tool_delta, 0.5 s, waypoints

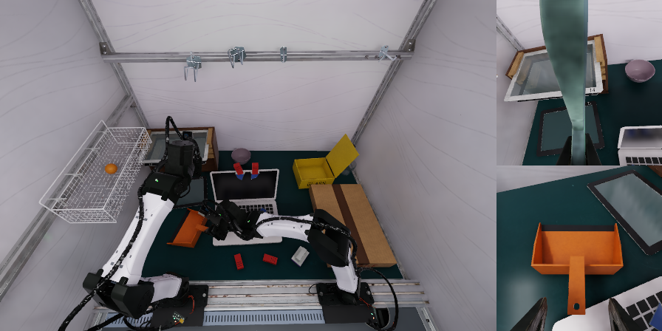R -163 781 360, -75 62 24, 31 1 95, 54. L -219 532 508, -16 49 86, 97 24 4, 11. Camera 890, 0 75 66, 100 0 0

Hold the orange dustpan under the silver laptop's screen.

R497504526497502500501 L500500500500500500489
